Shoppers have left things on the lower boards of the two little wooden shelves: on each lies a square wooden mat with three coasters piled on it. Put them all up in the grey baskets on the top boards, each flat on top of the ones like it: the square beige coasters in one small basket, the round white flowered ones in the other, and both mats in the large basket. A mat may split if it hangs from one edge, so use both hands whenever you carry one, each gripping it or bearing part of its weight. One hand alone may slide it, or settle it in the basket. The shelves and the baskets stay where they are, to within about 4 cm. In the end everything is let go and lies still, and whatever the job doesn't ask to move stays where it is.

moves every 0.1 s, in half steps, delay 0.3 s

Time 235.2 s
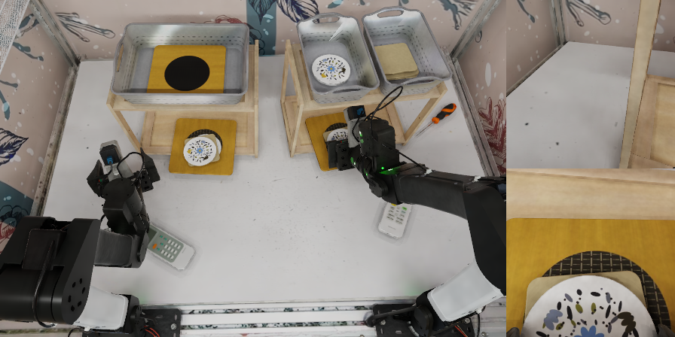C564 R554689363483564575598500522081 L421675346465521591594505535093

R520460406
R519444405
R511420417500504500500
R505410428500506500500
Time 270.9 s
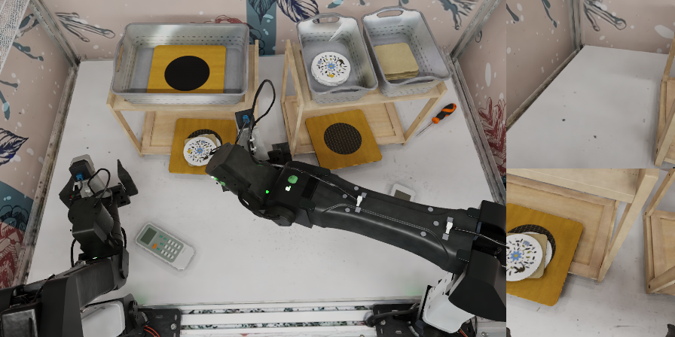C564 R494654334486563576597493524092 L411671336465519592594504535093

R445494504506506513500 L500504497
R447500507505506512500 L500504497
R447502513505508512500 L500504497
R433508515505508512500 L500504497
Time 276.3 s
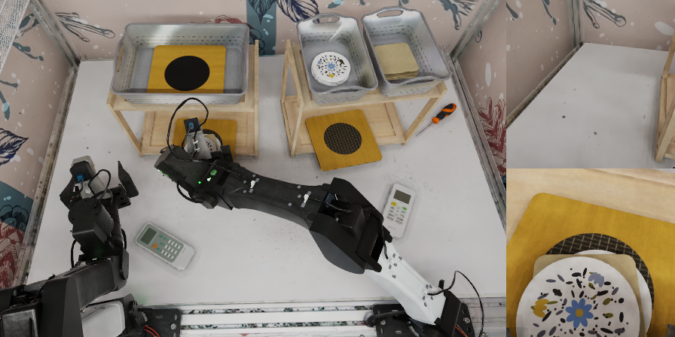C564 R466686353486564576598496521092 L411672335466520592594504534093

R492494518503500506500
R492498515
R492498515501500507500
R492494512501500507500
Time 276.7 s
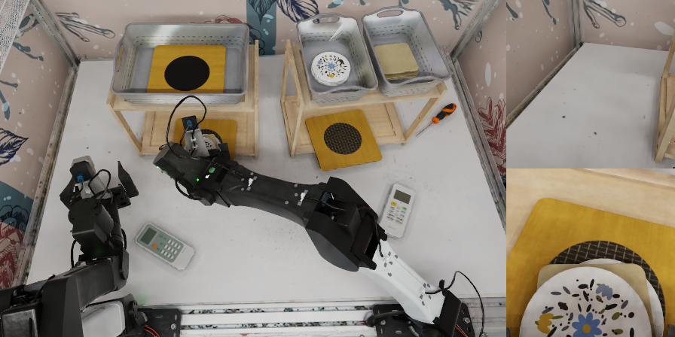C564 R464687355485563576598497522092 L411672335466520592594504534093

R492488512501500507500
R492488512501500507500
R492488510501500507500
R492488510501500507500
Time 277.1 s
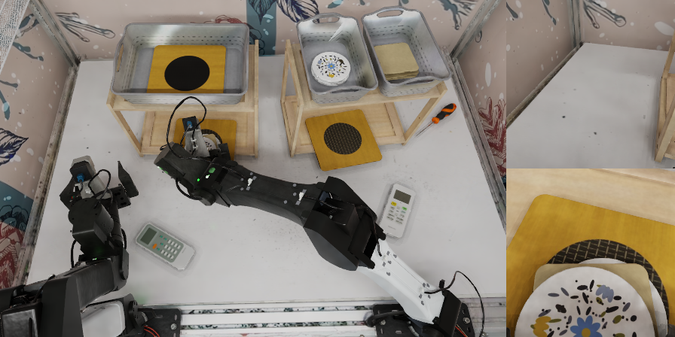C564 R464689355485564576597496522092 L411672335466520592594504534093

R494488511501500507500
R494488511501500507500
R494490511501500507500
R492490510501500507500
R494490508501500507500
R494490508503500506500
R494490508503500506500
R495490510
R497490508
R497490508
R497492508
R497492508
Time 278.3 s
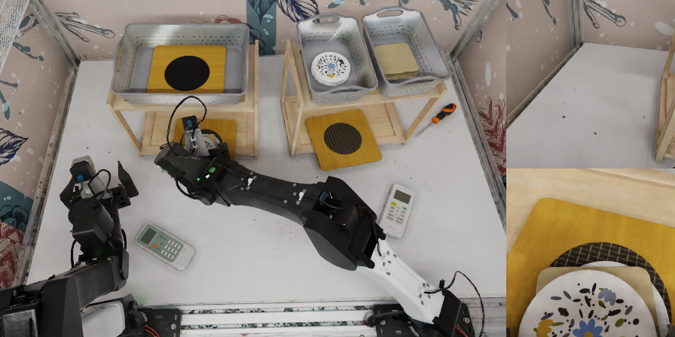C564 R464688355484563576597497522092 L411672335466520592594504534093

R497492508
R497492508
R497492508
R497492508
R498492507
R497494506
R497494503
R497496500
R497496500
R497494500
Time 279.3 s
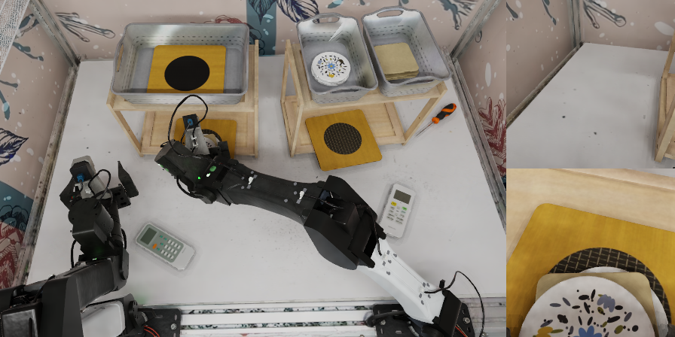C564 R464688356484562576598498522092 L411672335466520592594504534093

R497492500
R497492500499500501495
R497492500499500501495
R497492500499500501494
R500494500500500500494
R500496500500500500494
R501496499500500500494
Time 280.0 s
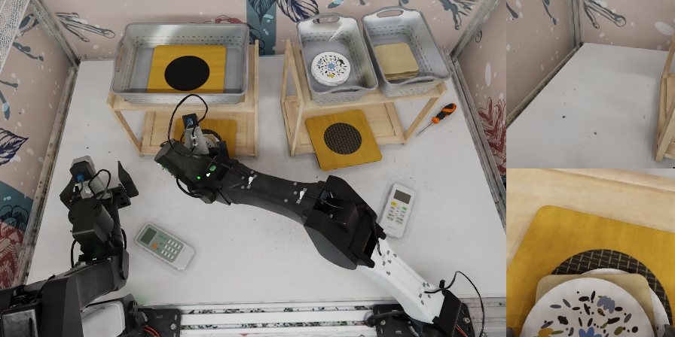C564 R463687357483562576598499522088 L411672335466520592594504534093

R501496499499500499494
R501496499500500500494
R501496499500500500495
R501496499500500500495
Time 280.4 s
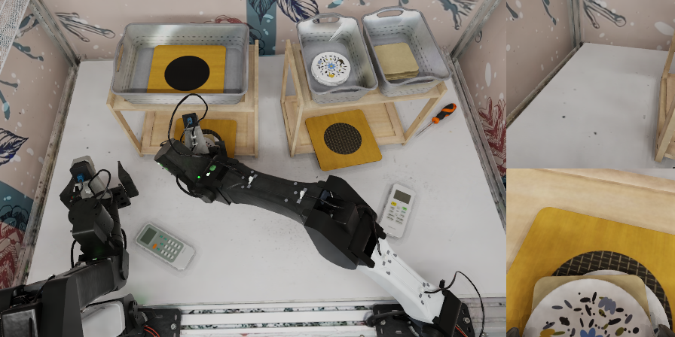C564 R463687357483562576598499522082 L411672335466520592594504534093

R501484499500500500507
R500470497
R505464476
R509458457
R516444437
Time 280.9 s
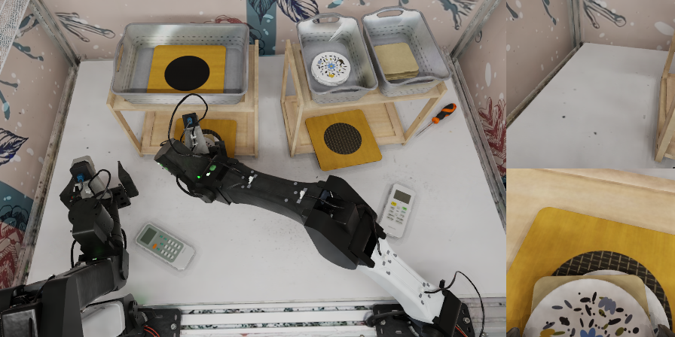C564 R463687357483562576598499522081 L411672335466520592594504534093

R521428419
R515424424
R532398431505506506500
R553378436508510506500
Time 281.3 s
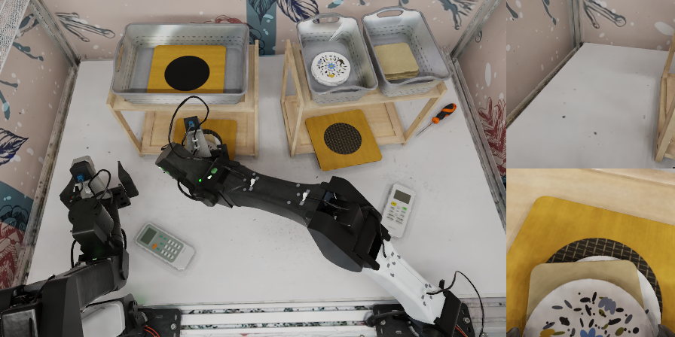C564 R465687352484564575597497523081 L411672335466520592594504534093

R589364455510512505500
R606354471512514508500
R584388489511512506500
R589396495512512505500
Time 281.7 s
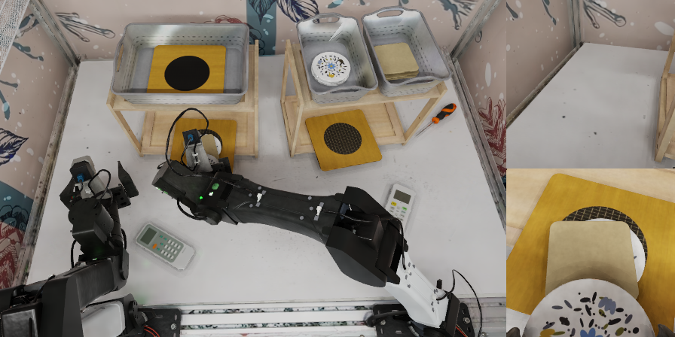C564 R468679340483566573597497525081 L411672335466520592594504534093

R603404498510512502500
R629398497510514499500
R635374500513514502500
R596396499514510504500
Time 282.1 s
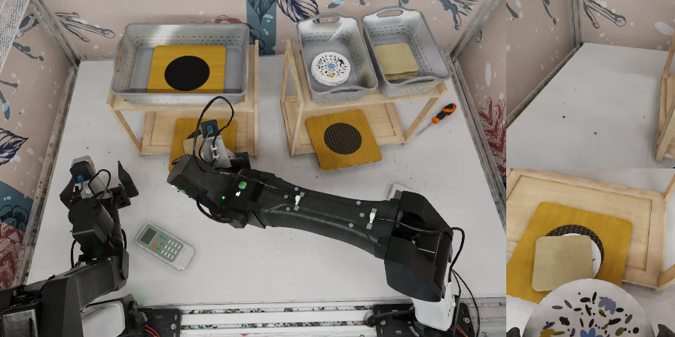C564 R479664336483563576597500523081 L411672335466520592594504534093

R596406496513508499500
R604420493509508495500
R625414489507508493500
R638394491510510496500
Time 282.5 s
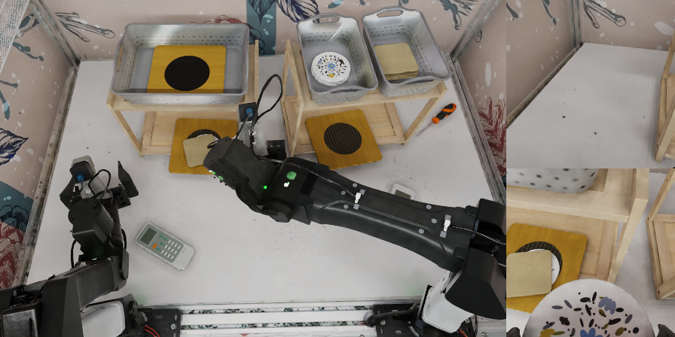C564 R495649337484560579598503517081 L411672335466520592594504534093

R637388500509508498500
R634398505507506496500
R629416524503504494500
R619420533500500494500
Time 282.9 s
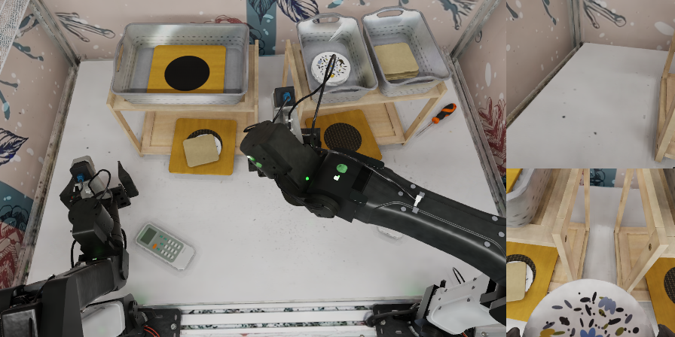C564 R511636337488557581599502514081 L411672335466520592594504534093

R588430531502496496500
R558440520501490499500
R535456506503488500500
R524462500501488501500
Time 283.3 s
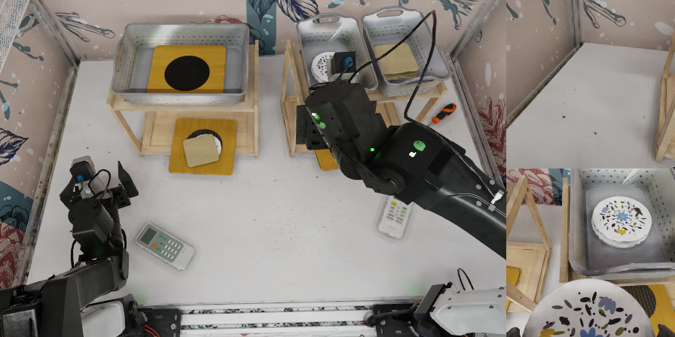C564 R532624344495556583600500507081 L411672335466520592594504534093

R520460498503492503500
R520456498505494506500
R517458498507496505500
R516464497506496503500
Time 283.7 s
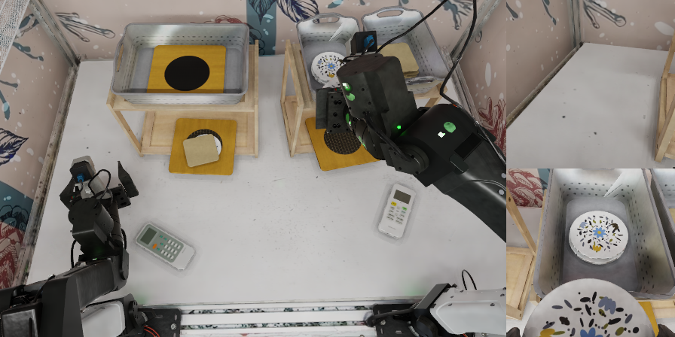C564 R538621348494558581600498509081 L411672335466520592594504534093

R517462498507496505500
R517460498507498505500
R513466496505498506500
R507466493505498506500
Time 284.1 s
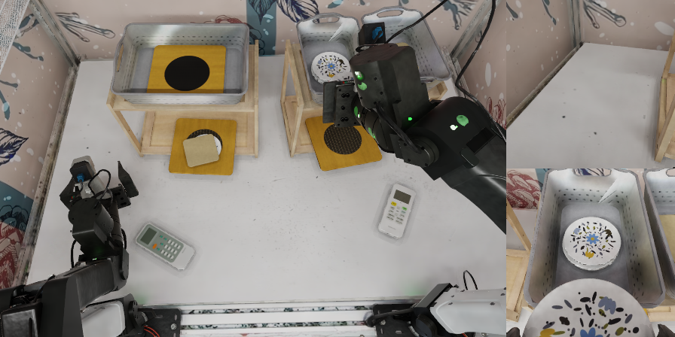C564 R540619350493558581599498510081 L411672335466520592594504534093

R505472490505498506500
R505474490506498503500
R505476490506498503500
R505476490506498503500
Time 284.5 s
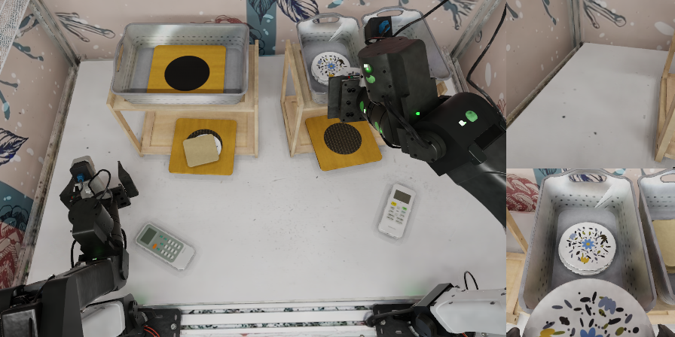C564 R541618351492557582599498510081 L411672335466520592594504534093

R505476490504498504500
R505476490504498504500
R506476492505500506500
R506474492507500505500
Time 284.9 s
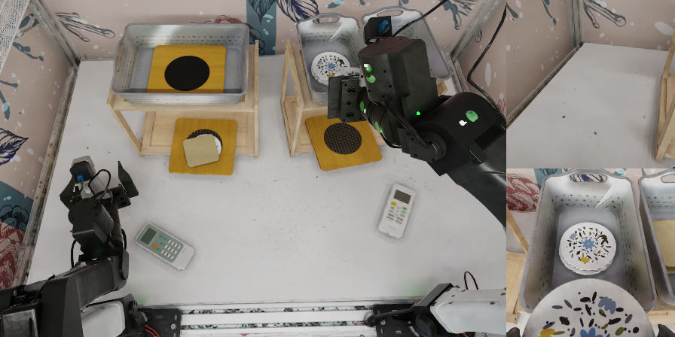C564 R541618351492558581599498511081 L411672335466520592594504534093

R505474493507500505500
R505474493507500505500
R505474493507500505500
R505474493507500505500
R505474493507500505500
R505474493507500505500
R505474493507500505500
R503478494506500503500
R503486497
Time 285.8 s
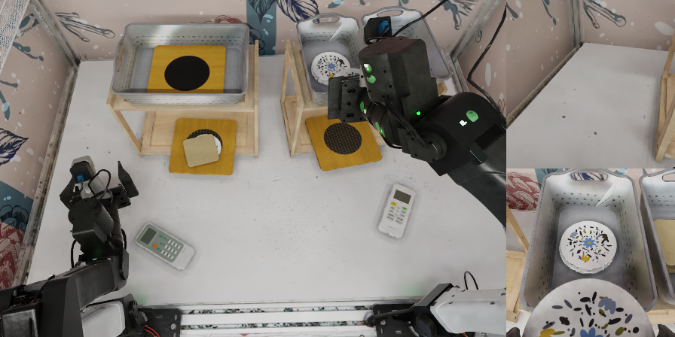C564 R541618350492558581599498511081 L411672335466520592594504534093

R500496500
hold
R499504501
R500504503
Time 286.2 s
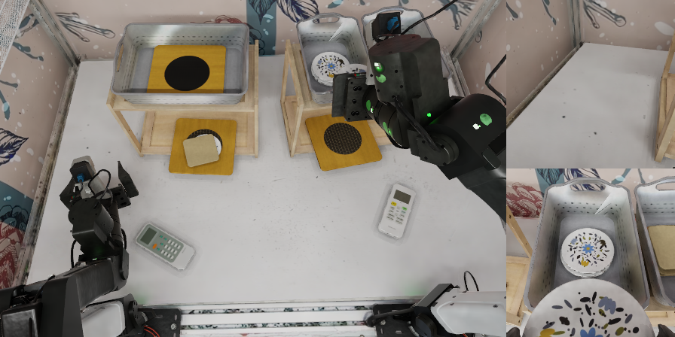C564 R542614349491555583599500511081 L411672335466520592594504534093

R500504503
R500504503
R500504503
R496506531496500498500
R493508561493500498500
R487514587489500499500
R484534571486498496500
R481548566481496493500
R482548567479494495500
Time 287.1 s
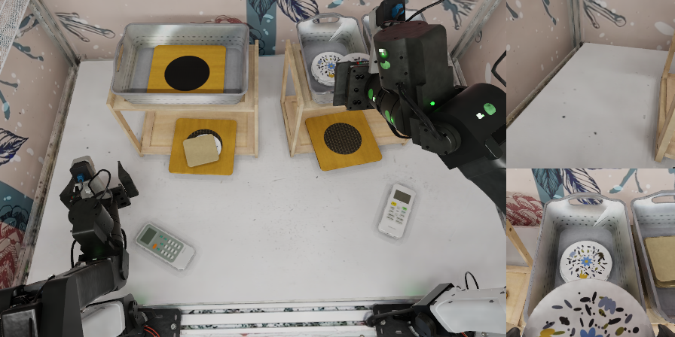C564 R543611355491553584600501510081 L411672335466520592594504534093

R482542581478496496500
R488546562480496496500
R488572549471496494500
R488590540464494492500
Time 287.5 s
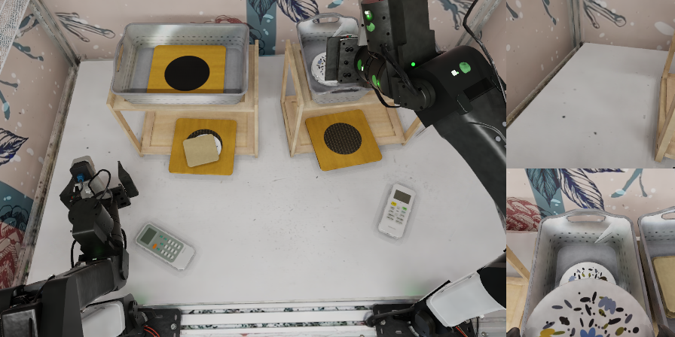C564 R541612367492557582600501509081 L411672335466520592594504534093

R486588545465496494500
R494602535462496494500
R495606518462496494500
R495594510465496494500
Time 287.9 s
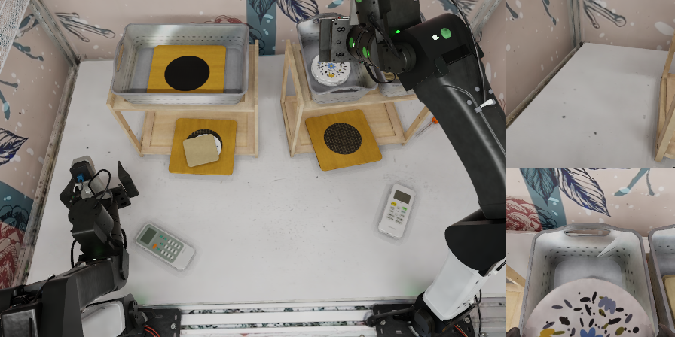C564 R539615376492562578600501509081 L411672335466520592594504534093

R495580507469498496500
R497574503475498496500
R499572496475498496500
R499570493478498496500
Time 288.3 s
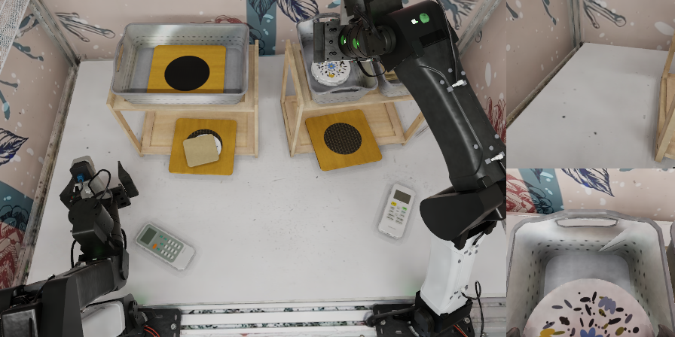C564 R539625382493572569600501510081 L411672335466520592594504534093

R499570496478500496500
R497572497478500496500
R499576499478500496500
R499574499478500496500
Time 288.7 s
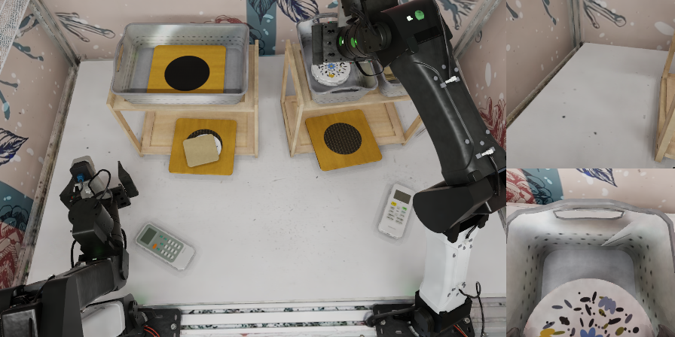C564 R539628382492575566599501511081 L411672335466520592594504534093

R500568497480500496500
R500564497480500496500
R500560497482500498500
R499554499483500496500
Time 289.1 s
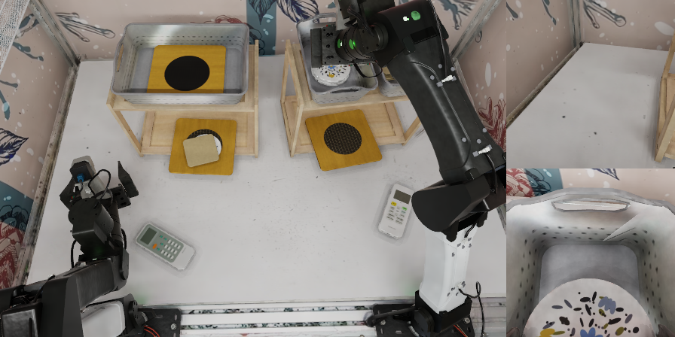C564 R539630382492577564599501511081 L411672335466520592594504534093

R500554500483502496500
R499554499483502496500
R499550499486500496500
R499544499487502498500
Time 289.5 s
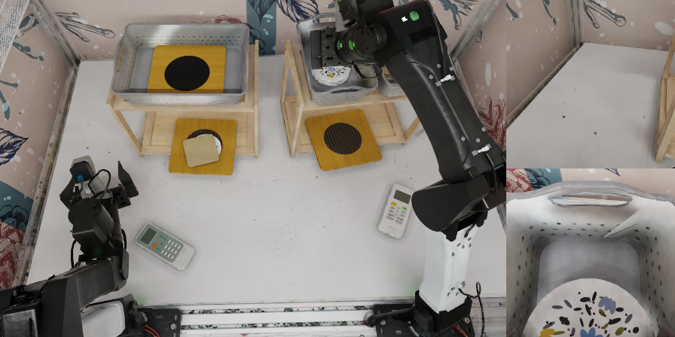C564 R539632382492578563599501511081 L411672335466520592594504534093

R499542499487502498500
R499542499487500498500
R499542499487502498500
R499542499487502498500
